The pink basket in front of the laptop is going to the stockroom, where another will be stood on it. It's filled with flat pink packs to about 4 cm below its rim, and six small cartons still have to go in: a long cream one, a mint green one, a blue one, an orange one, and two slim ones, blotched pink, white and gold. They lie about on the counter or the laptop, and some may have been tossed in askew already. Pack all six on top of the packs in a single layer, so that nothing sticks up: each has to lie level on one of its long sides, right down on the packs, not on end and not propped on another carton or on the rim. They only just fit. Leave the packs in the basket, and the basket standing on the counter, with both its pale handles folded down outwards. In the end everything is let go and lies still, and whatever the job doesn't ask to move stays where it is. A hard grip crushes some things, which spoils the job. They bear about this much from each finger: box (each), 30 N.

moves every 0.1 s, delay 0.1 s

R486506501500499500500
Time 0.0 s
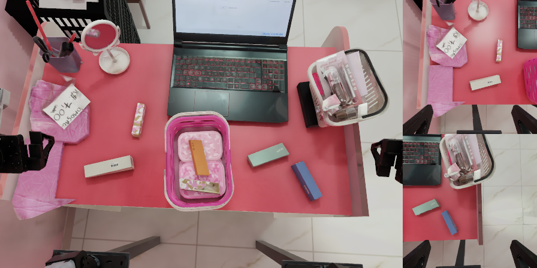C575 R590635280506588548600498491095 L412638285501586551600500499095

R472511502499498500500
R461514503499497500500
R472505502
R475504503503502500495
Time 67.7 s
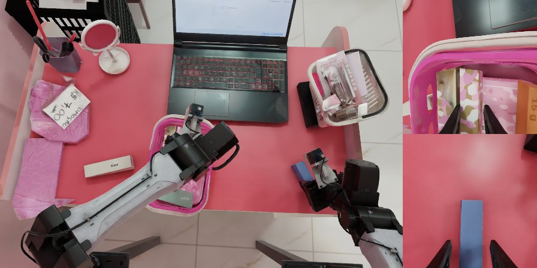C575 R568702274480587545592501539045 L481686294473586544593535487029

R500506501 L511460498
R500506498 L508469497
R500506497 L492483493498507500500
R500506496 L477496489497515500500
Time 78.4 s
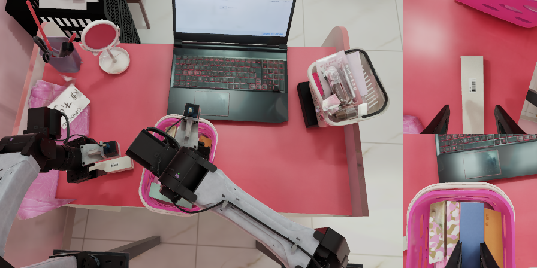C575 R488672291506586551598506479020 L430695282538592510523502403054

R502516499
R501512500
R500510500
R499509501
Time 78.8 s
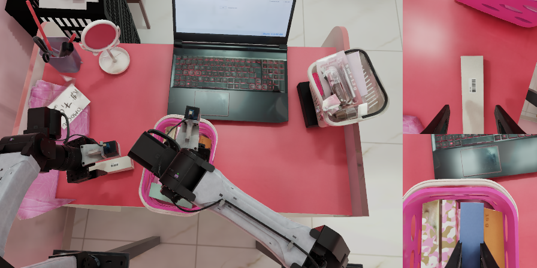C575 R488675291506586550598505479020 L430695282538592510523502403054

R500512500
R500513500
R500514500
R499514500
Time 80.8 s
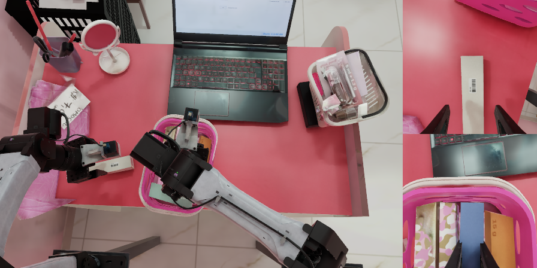C575 R488680292506586551598505480020 L430695282538592510523502403054

hold
R500501500 L500514500
R501502501 L500527499
R501502501500500500514 L500535498
R500501501500500500507 L500537498
R500499501 L500530501500500500495
L500522502501500500495
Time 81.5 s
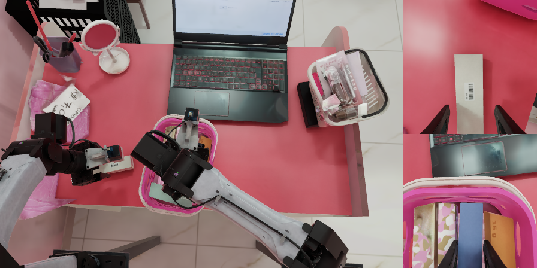C575 R488681292506586551598505480029 L430703281538592510523501403054

R501491500 L500515501500500500494
R501484500 L500511499
R502469500 L500510497
R502457499 L500509496
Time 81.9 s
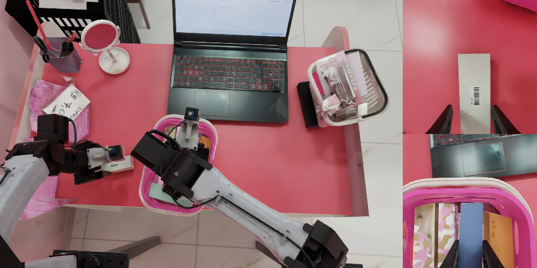C575 R488678292506586551598505480028 L430705283538592512523504403047

R502464498 L501509496
R519482491 L501508495497500500495
R535498485497500495500 L500506496498500500495
R544500483497500495500 L500503498499500500493
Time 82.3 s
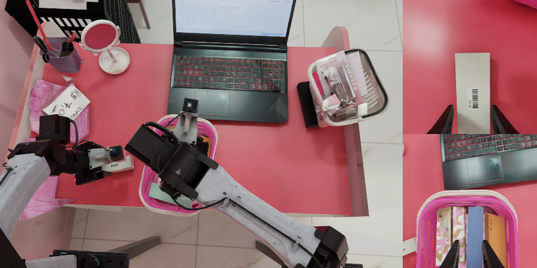C575 R489671292506586551598506480028 L430707282538592511523502403044

R543484485501500501507 L500501499500500500493
R538475488504499505507 L500500500500500500493
R535477488504499505500 L500500499500500500493
R534482488503499504500 L500500500500500500493
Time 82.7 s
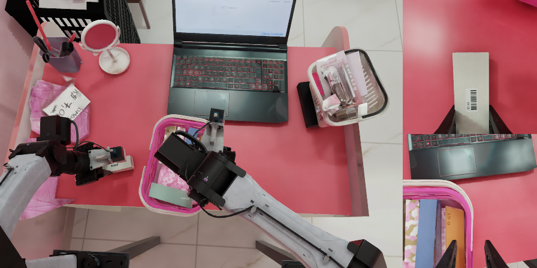C575 R507671287511587549598499479034 L430707282538592510523502403034

R535487487502498503500 L500500500500500500493
R534489486 L500500500500500500493
R535487486501498502508 L500500500500500500493
R533486487501498503508 L500500499500500500495
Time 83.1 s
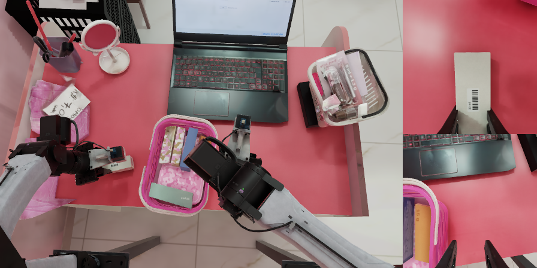C575 R518670283512586549598498478036 L430707282538592511523502403031

R532489487501498502500 L500500499500500500495
R522491489501498502500 L500500499500500500506
R517492490501498503500
R514493491501498503500
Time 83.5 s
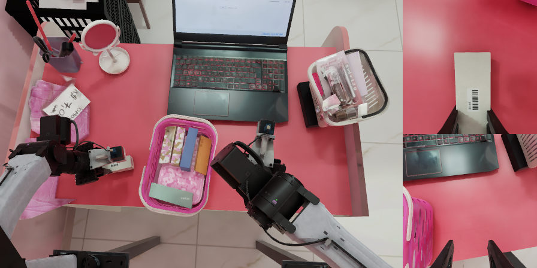C575 R529668280513586550598498479041 L430707282538592511523502403031

R515494491500499503500
R513492492501499503500
R510492493501498503500
R509494493500498502500
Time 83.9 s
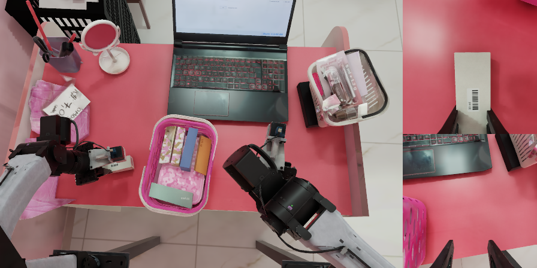C575 R534668279513586550598498478041 L430707282538592511523502403031

R507494494500498503500
R507495494500499503500
R507495493500499503500
R506494493500499503500
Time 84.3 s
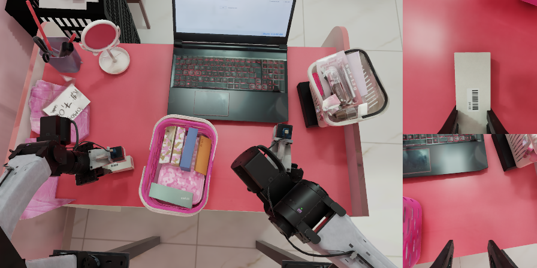C575 R537668278513586549598497479041 L430707282538592511523503403031

R503494494500499503500
R501495495500499503500
R500496495
R500496495
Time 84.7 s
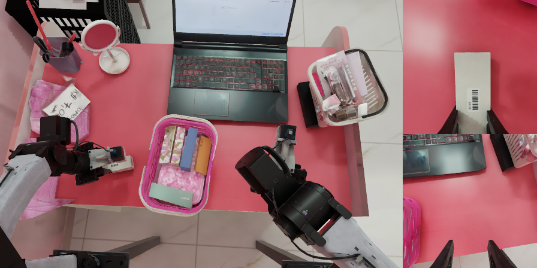C575 R538667278513586549598498479041 L430707282538592511523503403031

R500496495
R500496495
R500496495
R500498497
R500500498
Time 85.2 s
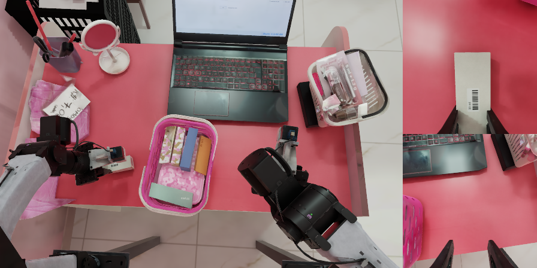C575 R538666277510586550598500479041 L430707282538592511523503403031

hold
hold
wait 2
L503476499
L505453498500501500500
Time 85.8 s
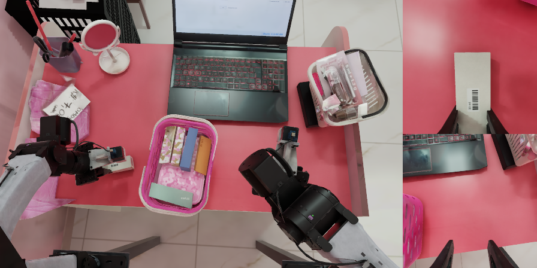C575 R538666277510586549598500480041 L430707282538592511523502403031

L511433498501503500500
L518421503504504500500
L523422497502504499500
L525427490499504499500
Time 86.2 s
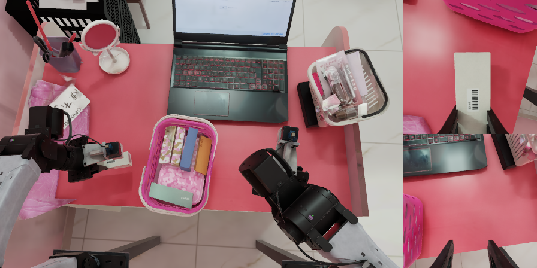C575 R538666277510586549598500480041 L434686282538592512518505402031

L531447487499506499500
L537465485500508500500
L541479485500509500500
L528485493502505500500
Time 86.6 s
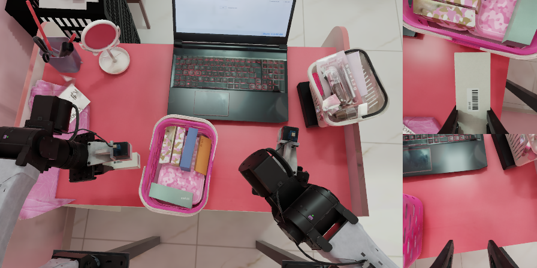C575 R538666277510586549598500480041 L444675278539592506508503400031

L528485500505504499500
L533486502507505499500
L542486501508507498500
L534485505508505497500
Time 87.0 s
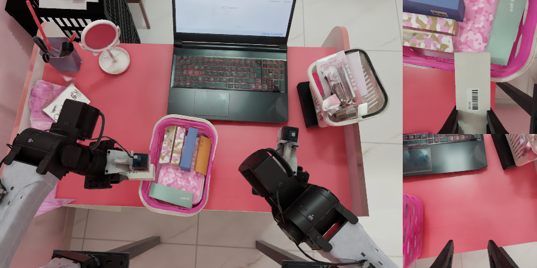C575 R538666277510586549598500480041 L454675272537593499499500400031

L534485508509504496500
L539485509509505496500
L545486507509507496500
L539487508508506496500
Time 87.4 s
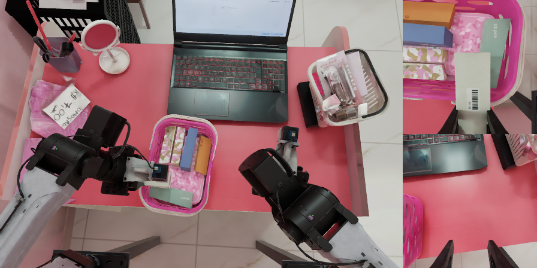C575 R538666277510586549598500480041 L466674268538593498488502401030

L533490511508504496500
L528492512508502496500
L528492511508503496500
L527491512507502496500
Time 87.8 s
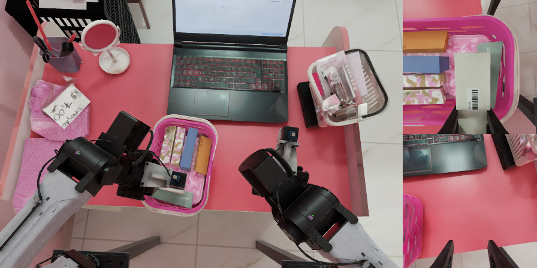C575 R538666277510586549598500480041 L472674267537593497482504402030

L524491513507502496500
L522490513507501495500
L521490513507501495500
L521489512506501495500
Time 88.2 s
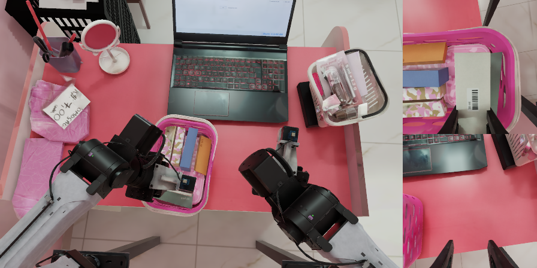C575 R538666277510586549598500480041 L476675266537593497480505402030

L521490512506501495500
L520490513506501495500
L517489513507501495500
L515489514506500495500
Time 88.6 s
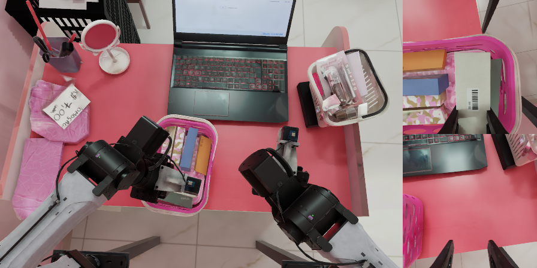C575 R538666277510586549598500480041 L478676266537593496478505403030

L514488514506500495500
L513488513506500495500
L513488513506500495500
L513488513506500495500
L511490511505500496500
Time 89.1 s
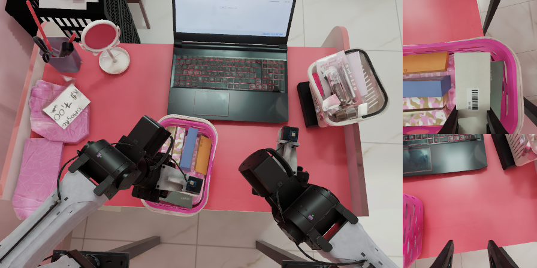C575 R538666277510586549598500480041 L480674268539592498478508403030

L507495507503499498500
L503499503
hold
hold
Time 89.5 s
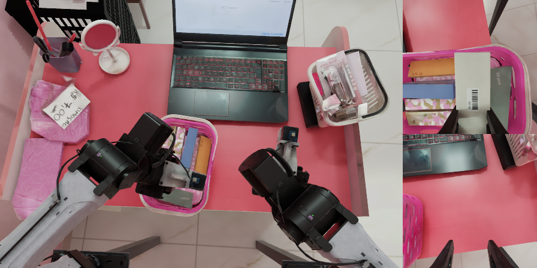C575 R538666277510586549598500480041 L482673270541591501478511403030

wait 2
L500502499501500500500
L500505499
L499508498502500499500
L498511497
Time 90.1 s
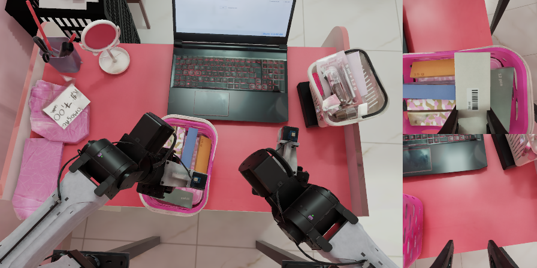C575 R538666277510586549598500480041 L483673270541591502479512403030

L496511495
L497507496
L498507497
L498508496
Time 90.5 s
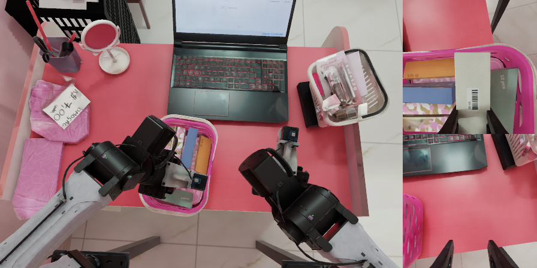C575 R538666277510586549598500480041 L482677270541591502479512403030

L497509496
L497509496
L497505497
L497505498
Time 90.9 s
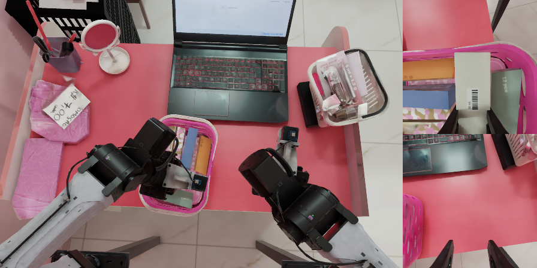C575 R538666277510586549598500480041 L482680270540591502479512403030

L498506498
L497509498
L497510498
L497511499
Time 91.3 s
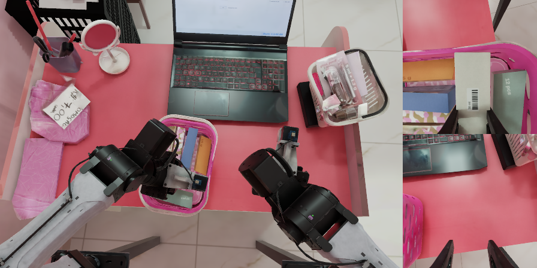C575 R538666277510586549598500480041 L483681270541591503479513403030

L497512499
L497510498
L497509499
L497508499
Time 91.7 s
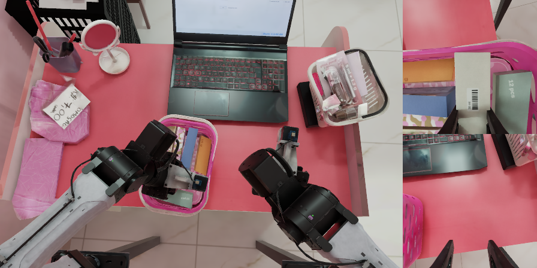C575 R538666277510586549598500480041 L483683270541591504479513403030

L497508499
L497508498
L497507498
L497507498
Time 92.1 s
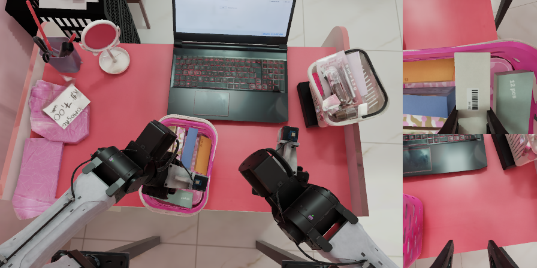C575 R538666277510586549598500480041 L483683271541591504479514403030

L497507498
L497506497
L498503497
L499501498
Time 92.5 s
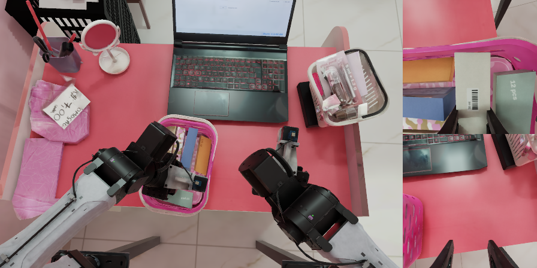C575 R538666277510586549598500480041 L482685270541591504479513403030

hold
hold
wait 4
L499500499500500500514
L499500499501500500507
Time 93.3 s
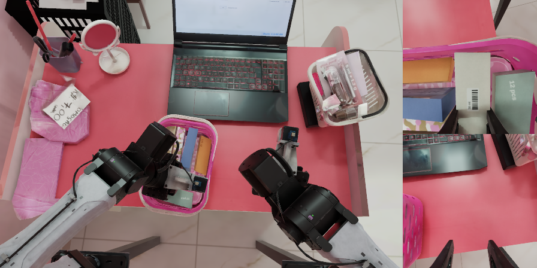C575 R538666277510586549598500480041 L483685270541591503479513403033

hold
hold
L499498500
L499498500
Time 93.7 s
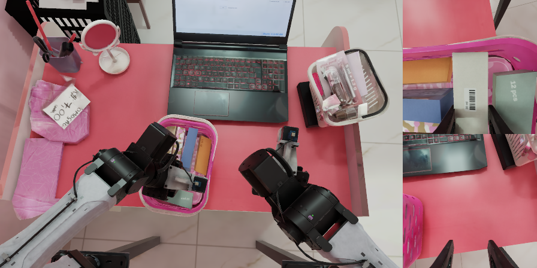C575 R538666277510586549598500480041 L483685270541591503479513403038

hold
L499498500
L499498500
L499491499
L499485498
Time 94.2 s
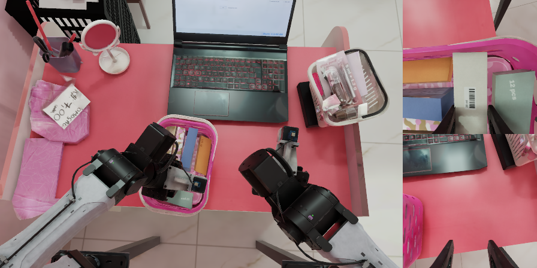C575 R538666277510586549598500480041 L482685270542591504479514403038

L499469498
L499456498
L491442491497499500528
L481437482493499500528
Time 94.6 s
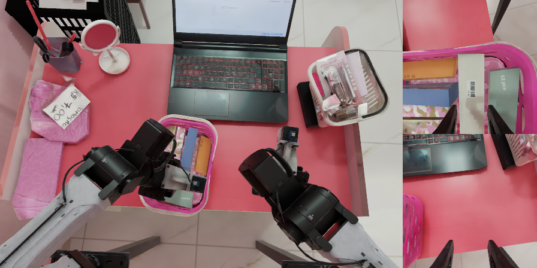C575 R538666277510586549598500480041 L482674270542591504479514403050

L473435473488500500540
L469436468485501500530
L477459472486502500518
L487481477489502501500
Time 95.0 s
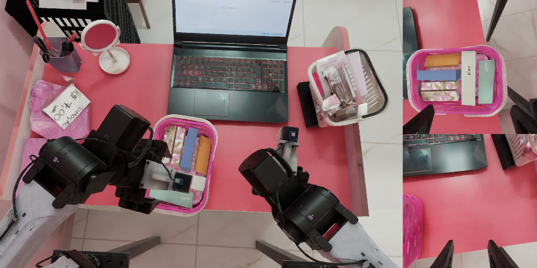C575 R538666277510586549598500480041 L475652265544590500481510402094

L494499483490502502500
L499501491494501501500
L501500496496501499500
L503499499497501499500
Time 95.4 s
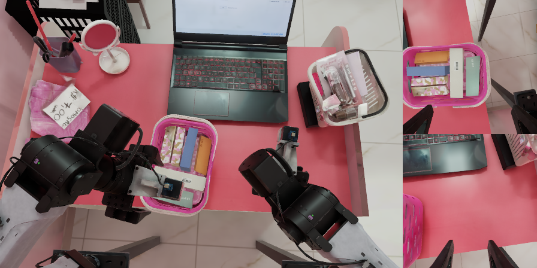C575 R538666277510586549598500480041 L473652261542590494479503402094

L503500500
L503500502
L502499502
L501498502
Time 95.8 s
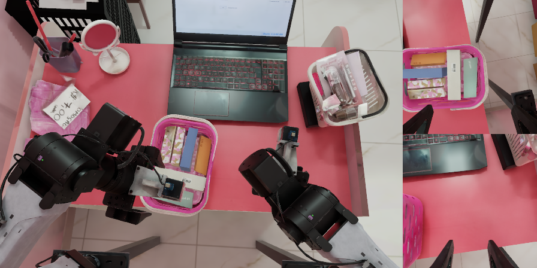C575 R538666277510586549598500480041 L474652260543590491478501402094

L500498501
hold
hold
hold
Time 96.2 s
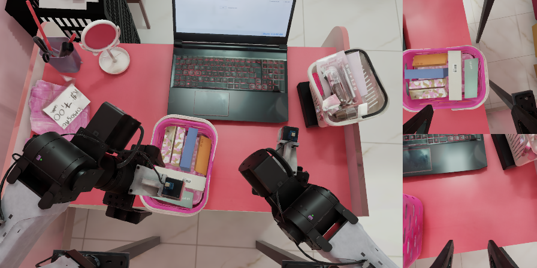C575 R538666277510586549598500480041 L474651261543590492479501402094

hold
hold
hold
hold
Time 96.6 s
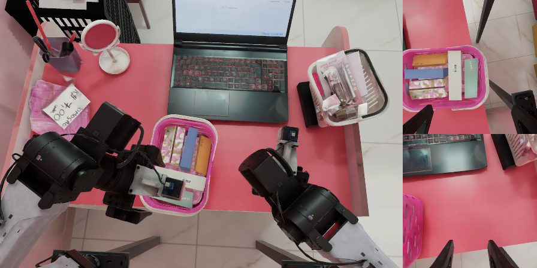C575 R538666277510586549598500480041 L474651261543590492479501402094

hold
hold
hold
hold
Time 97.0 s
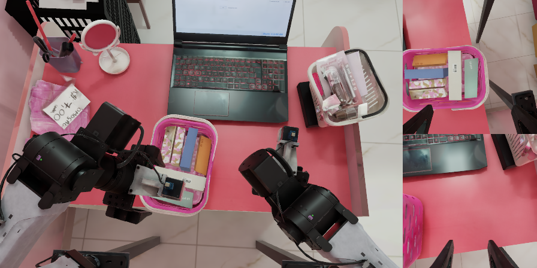C575 R538666277510586549598500480041 L474651261543590492479501402094

hold
hold
hold
hold
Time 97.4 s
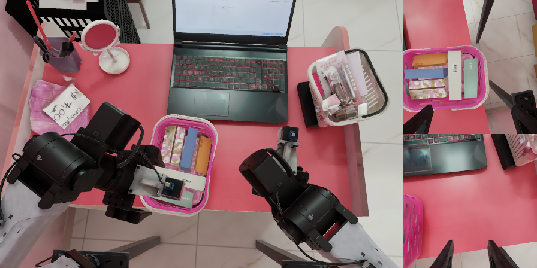C575 R538666277510586549598500480041 L474651261543590492479501402094

done
